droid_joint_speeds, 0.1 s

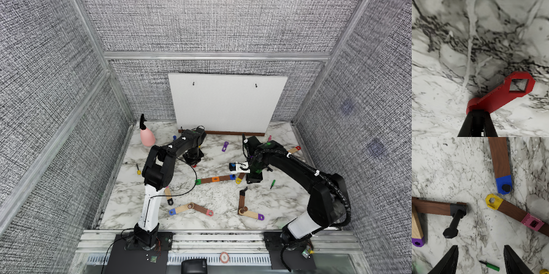R joints 27 92 72 -66 -7 -58, 257 -152 113, 2 13 -99, 100 -9 1, 52. L joints -25 127 99 -63 0 -58, 382 125 29, 0 1 -100, 53 -85 -1, 12. Camera -124 59 886, 64 0 -77, 0 -100 0

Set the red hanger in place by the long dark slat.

[0.00, 0.00, 0.00, 0.00, 0.00, 0.00, 0.44, -0.01, -0.01, -0.03, 0.01, 0.00, -0.01, 1.00]
